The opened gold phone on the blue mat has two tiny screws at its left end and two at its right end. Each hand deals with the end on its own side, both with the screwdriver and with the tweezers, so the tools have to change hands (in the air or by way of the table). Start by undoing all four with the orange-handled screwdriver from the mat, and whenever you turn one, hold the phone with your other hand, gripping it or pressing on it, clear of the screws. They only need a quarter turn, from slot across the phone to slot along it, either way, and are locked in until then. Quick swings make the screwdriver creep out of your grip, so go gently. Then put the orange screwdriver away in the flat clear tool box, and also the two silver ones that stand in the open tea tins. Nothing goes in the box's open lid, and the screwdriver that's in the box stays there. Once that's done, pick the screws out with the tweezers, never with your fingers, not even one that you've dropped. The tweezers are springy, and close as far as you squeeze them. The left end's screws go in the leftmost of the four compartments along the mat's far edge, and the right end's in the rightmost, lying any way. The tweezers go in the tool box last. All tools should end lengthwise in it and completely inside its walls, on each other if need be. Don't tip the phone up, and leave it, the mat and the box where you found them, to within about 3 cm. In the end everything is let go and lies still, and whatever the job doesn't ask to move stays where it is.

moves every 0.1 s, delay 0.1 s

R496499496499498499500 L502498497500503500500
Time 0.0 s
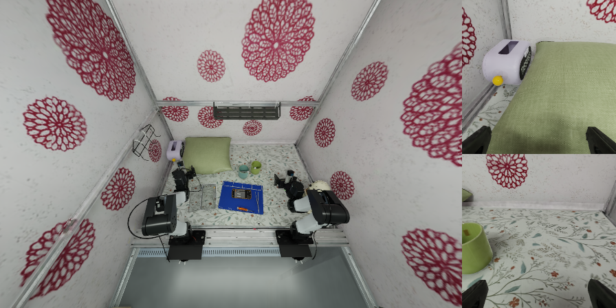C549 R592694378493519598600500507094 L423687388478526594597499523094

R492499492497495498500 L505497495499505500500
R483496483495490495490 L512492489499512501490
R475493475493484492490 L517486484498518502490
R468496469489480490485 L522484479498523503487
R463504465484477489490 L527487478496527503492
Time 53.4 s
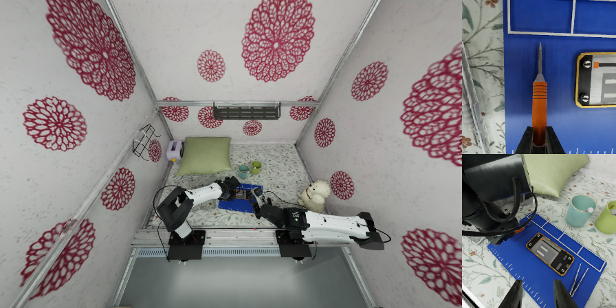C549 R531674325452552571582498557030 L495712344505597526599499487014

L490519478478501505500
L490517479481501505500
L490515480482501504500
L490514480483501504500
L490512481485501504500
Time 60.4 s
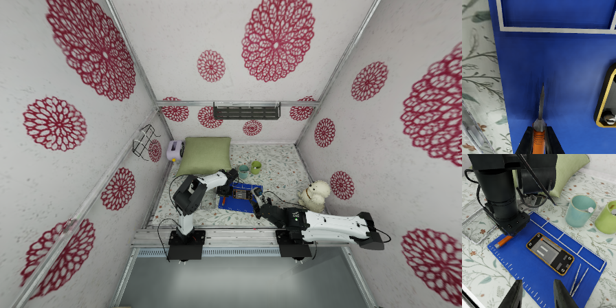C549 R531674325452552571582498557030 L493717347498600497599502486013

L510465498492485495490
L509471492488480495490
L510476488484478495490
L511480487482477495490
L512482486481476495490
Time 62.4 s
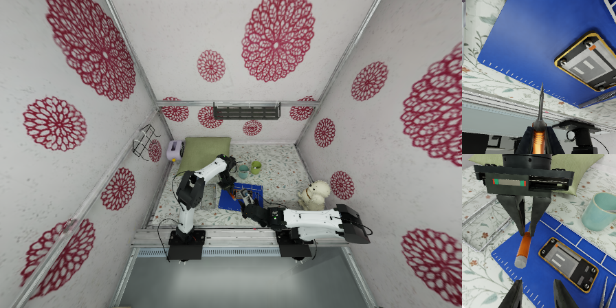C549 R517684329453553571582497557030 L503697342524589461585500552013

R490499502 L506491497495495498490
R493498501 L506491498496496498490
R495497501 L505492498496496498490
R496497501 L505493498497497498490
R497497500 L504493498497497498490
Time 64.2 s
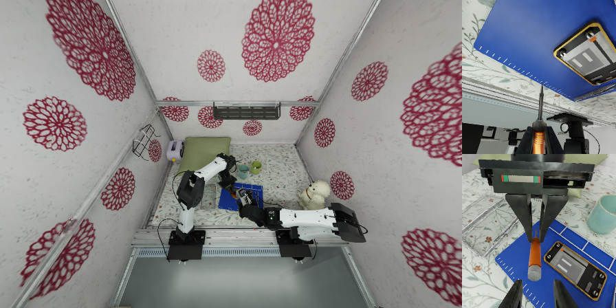C549 R513685329452552571582498557030 L504694342528586458582501557013

R484511517499499501500
R483511517
R485506511498498502500
R486504508499497503500
R488503508499497502500
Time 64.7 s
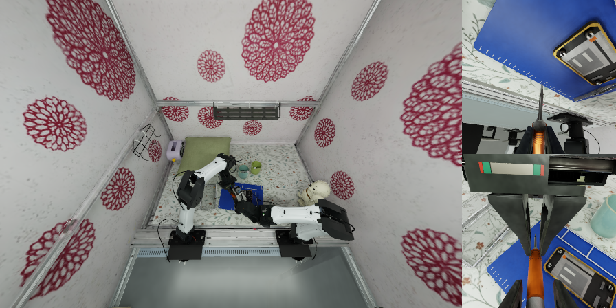C549 R509690335454552572583497555030 L504694342528586458582501557013

R490505509499498502500
R491506508
R492505507499497501500
R492505507499497501500
R493504506
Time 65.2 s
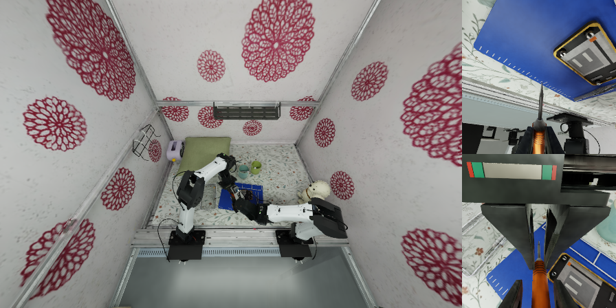C549 R506692338453552572583498556030 L504694342528586458582501557013

R493504505
R494504505
R496503504
R497502502
R498501501
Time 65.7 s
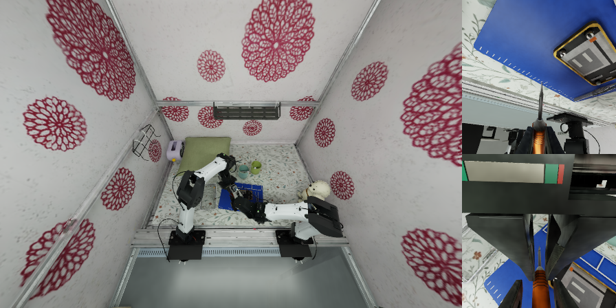C549 R505693340453551572583498556030 L504694342528586458582501557013

R498501500
R498501500
R498501500
R498501500
hold
R499501500499499500470
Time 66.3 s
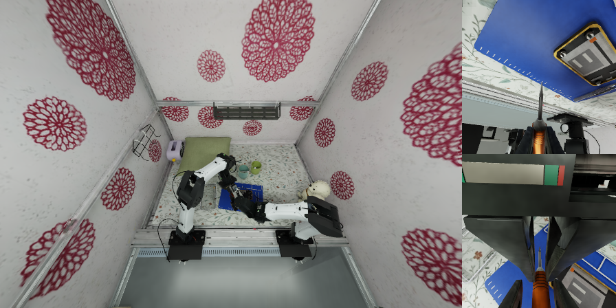C549 R504693340452552571582499557030 L504694342527587458582501557013

R499500500499500500470
R498500498499500500477 L502500500
R498500499499500500477 L502500500
R499500499500500500477 L503500500
L503500500
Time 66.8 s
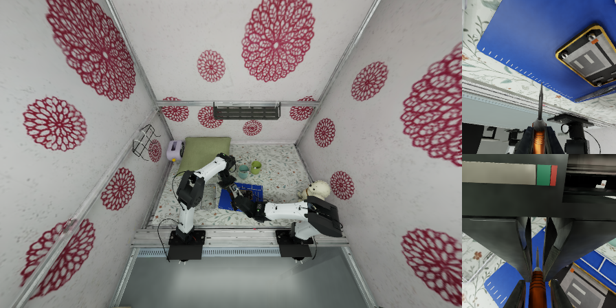C549 R504693341452552570582499557025 L503694342527587458582502557013

L502500500
L502500501
L502500501
L502500501
L502500501
L502500501
L502500501
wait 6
R500500500499500501507
hold
hold
hold
hold
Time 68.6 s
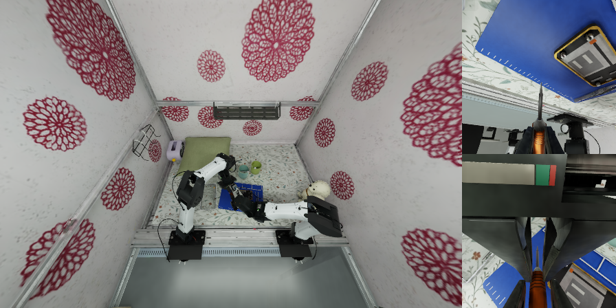C549 R505693341452552571582498557025 L504694342527587458582501557013

R499500499499500501514
R499500499500500501510
R501498497500499500505 L498500498
R503496495 L496500496
R506493490 L496500496
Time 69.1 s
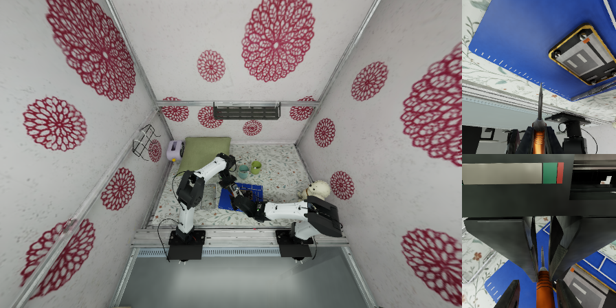C549 R505694341452553570583500556035 L505694343529586459582499557013

R509490486 L496500497
R510490486 L496500497
R510491488 L496501499
R512498494501501497500 L496501499
R511503496501501496500 L497501500
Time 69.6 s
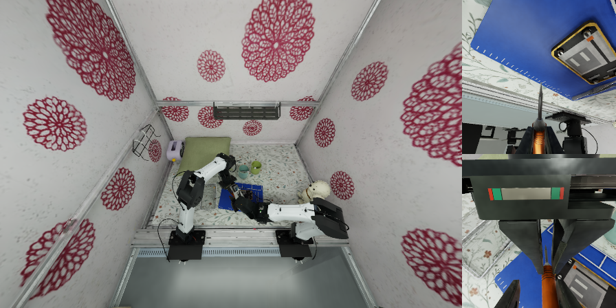C549 R505690337450552569582502558035 L504694342529586458582500557013

R510504497501501496500 L497501500
R510504498502501496500 L497501500
R510503498502501496500 L498501500
R510503498502501497500
R510503499502501497500
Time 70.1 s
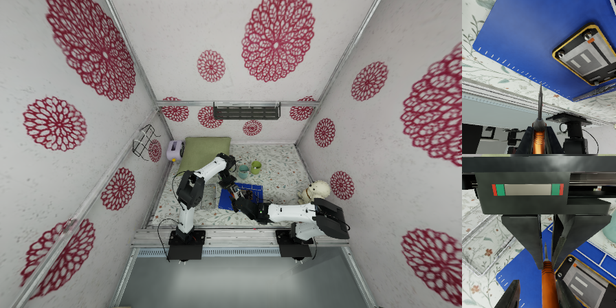C549 R505690336450552569582502558035 L504694342528586458582501557013

R508502501502501497500
R505501502
R502500502
hold
hold
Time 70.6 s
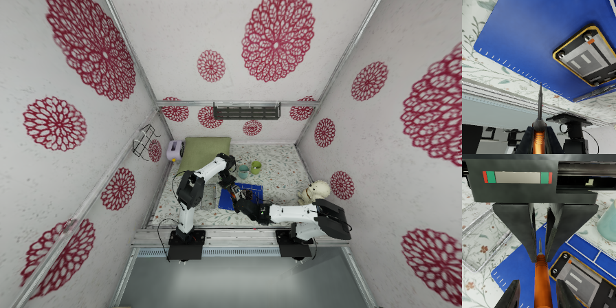C549 R507690336452552570582500557035 L504694342528587458582501557013

hold
hold
R500501500500500500466
R500501500499500500466
R499500500499500501486
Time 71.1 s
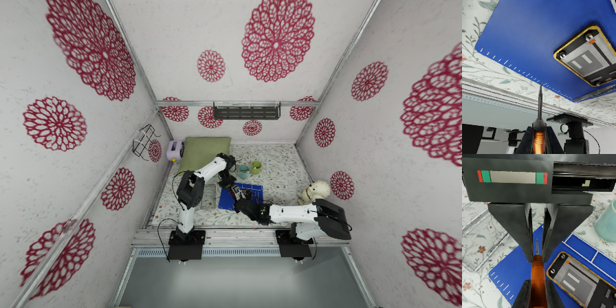C549 R508690337452552571583498556014 L504694342527587458582501557013

R499500499499500501488
R499500499499499501488
R499500499499499501488
hold
R498500498
R498500498
R498500499
L501500500500499500514
L501500500500499500507
L501500500500499500505
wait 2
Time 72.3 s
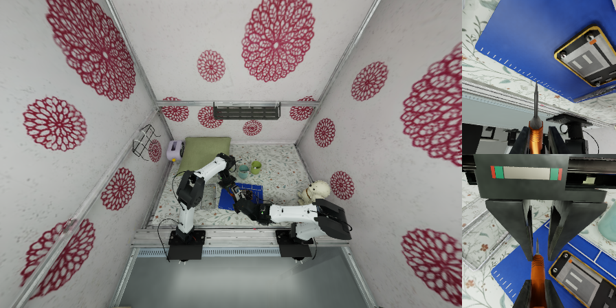C549 R507691336451553569582500558014 L504694342527587458582502557021

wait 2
L500500500501501499509
L500500500501501499509
L500499500500501499506
hold
L499498499
